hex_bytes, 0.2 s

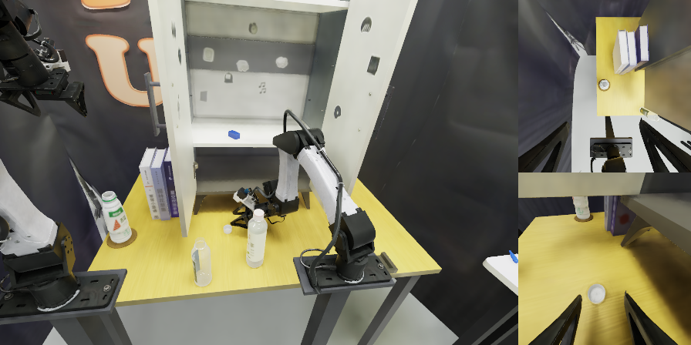R -51 619 674, -90 43 9, 9 -1 100, 54. L -452 189 535, -5 89 45, 99 -2 14, 92. Camera 683, 4 52 85, 100 -7 0

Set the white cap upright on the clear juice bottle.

7FB8027FB8067F97FE6A2800800800800800800000
